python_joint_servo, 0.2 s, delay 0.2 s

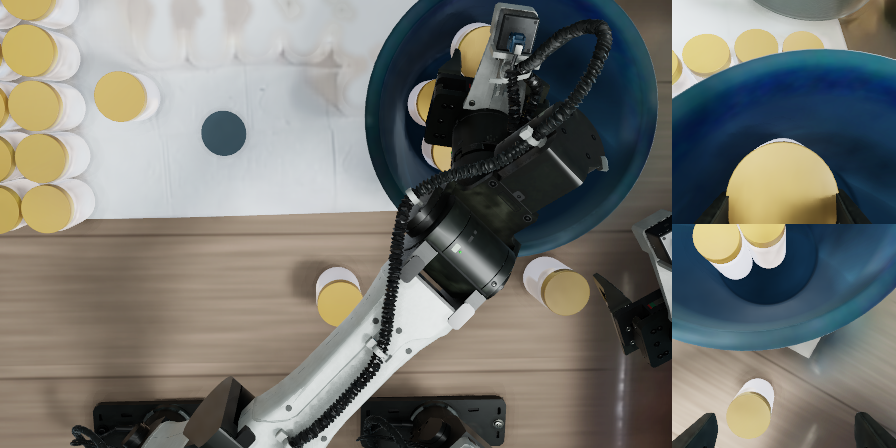R joints -43 93 94 -83 -24 -71, 274 -340 222, 38 21 -90, 50 -87 1, 75. L joints -44 133 131 -48 -20 -30, 471 -188 188, 68 -16 -71, -14 -99 9, 54. Camera 431 -17 855, -18 -3 -98, 0 -100 3
right.servo_j([-0.751, 1.622, 1.642, -1.445, -0.426, -1.244])
right.gripper.move(0.075)
left.servo_j([-0.768, 2.314, 2.280, -0.836, -0.357, -0.523])
left.gripper.move(0.054)

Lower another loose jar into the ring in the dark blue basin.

left.servo_j([-0.766, 2.389, 2.328, -0.874, -0.323, -0.494])
left.gripper.move(0.043)
